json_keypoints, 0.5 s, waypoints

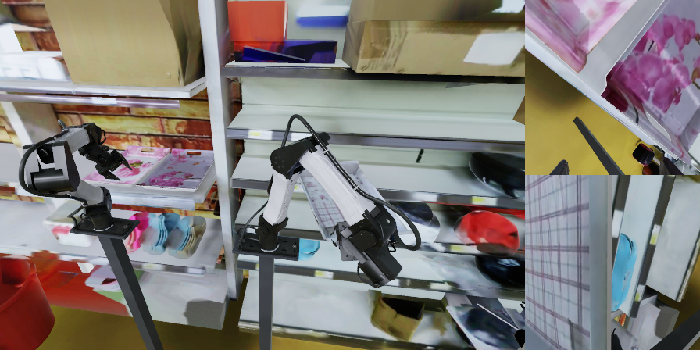R -43 -553 316, 76 -13 -64, -65 -19 -73, 3. L 186 324 328, 49 -21 -85, 62 -60 50, 57. Camera -628 -389 855, 85 14 -50, 16 -99 0
{"right": {"points": [-133.7, -537.5, 393.3, -35.4, -551.2, 324.8, -50.4, -555.6, 308.0]}, "left": {"points": [128.0, 348.5, 430.1, 210.4, 300.6, 347.8, 162.6, 346.7, 309.0]}}

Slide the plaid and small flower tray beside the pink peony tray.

{"right": {"points": [-130.3, -537.1, 399.3, -30.7, -554.1, 333.6, -43.3, -558.3, 318.7]}, "left": {"points": [130.3, 348.9, 442.6, 215.7, 300.8, 363.4, 171.8, 350.0, 323.6]}}
